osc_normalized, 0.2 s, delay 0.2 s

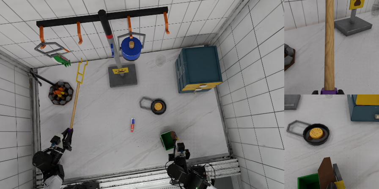R 206 -243 152, 88 -5 -47, -5 -100 1, 0. L 336 305 135, 83 -49 -27, -50 -86 2, 20. Camera 283 -74 1164, 19 -3 -98, -14 -99 0

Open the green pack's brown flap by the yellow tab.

[-0.001, 0.004, 0.001, 0.001, -0.003, -0.003, 1.00, 0.000, 0.000, 0.000, 0.000, 0.000, 0.000, 0.81]
